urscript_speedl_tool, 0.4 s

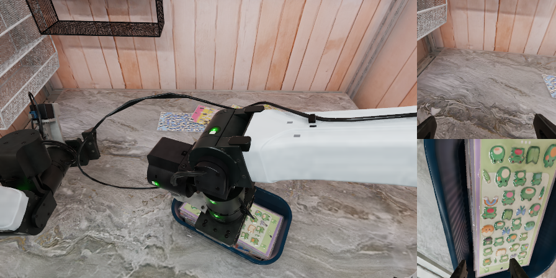R 53 430 218, 15 97 20, 44 -25 86, 39. L -309 408 422, -11 19 98, 99 -6 12, 91. Camera 534, 2 70 71, 100 -4 0

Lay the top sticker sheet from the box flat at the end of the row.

speedl(in_tool([-0.003, -0.004, 0.078, 0.02, -0.03, 0.02]), a=5) # right
rq_move(144) # right
speedl(in_tool([0.000, 0.000, 0.000, 0.00, 0.00, 0.00]), a=5) # left
rq_move(0) # left
